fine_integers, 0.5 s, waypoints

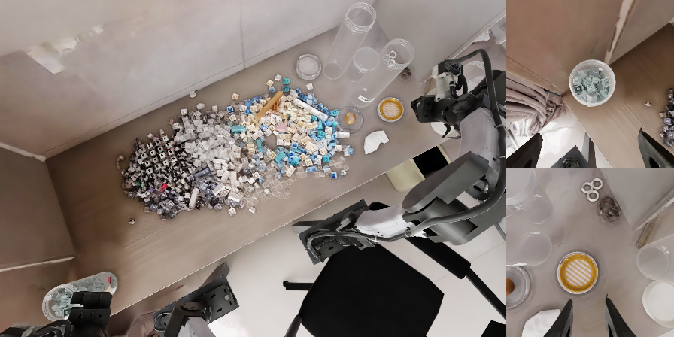R 218 -575 115, 52 -22 -83, -41 -91 -2, 28. L 136 379 244, 40 50 -77, 78 -63 -1, 91. Camera 141 -10 829, 18 -9 -98, -46 -89 0
21808,-57463,11474,28375,-6161,8766,2813,13634,37926,24383,-24414,-11640,-8741,9140

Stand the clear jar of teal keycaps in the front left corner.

done
